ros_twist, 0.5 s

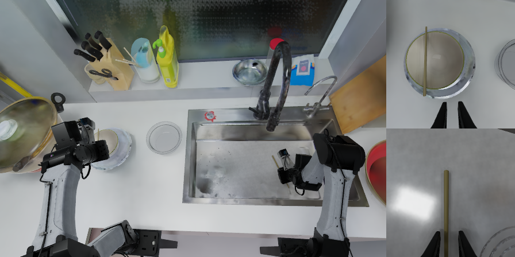R 350 -311 14, 48 17 -86, 33 -94 0, 24. L 286 419 388, 49 13 -86, 25 -97 0, 16. Camera -1 0 1068, 48 12 -87, 6 -99 -10

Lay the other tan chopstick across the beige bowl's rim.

right_twist: {linear: {x: 0.001, y: 0.001, z: -0.003}, angular: {x: 0.00, y: -0.01, z: 0.00}}
right_gripper: {position: 0.000}
left_twist: {linear: {x: 0.000, y: 0.000, z: 0.000}, angular: {x: 0.00, y: 0.00, z: 0.00}}
left_gripper: {position: 0.017}
